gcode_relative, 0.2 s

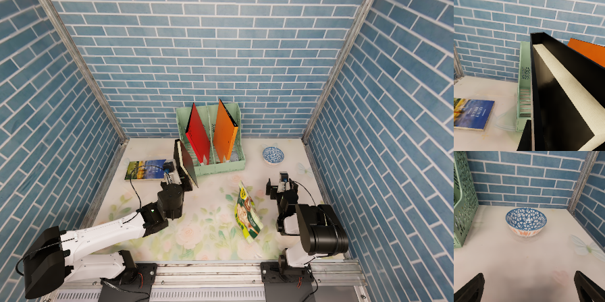R 359 -325 108, 97 -9 -21, -7 -99 11, 91. L 314 115 270, 99 6 -11, 8 -99 14, 2. Camera -119 -56 899, 64 -2 -77, -1 -100 2

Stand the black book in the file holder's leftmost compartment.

T2 G91 G1 X12.5 Y1.1 Z0.4 A0.0 B0.0 C-0.3 S0.0
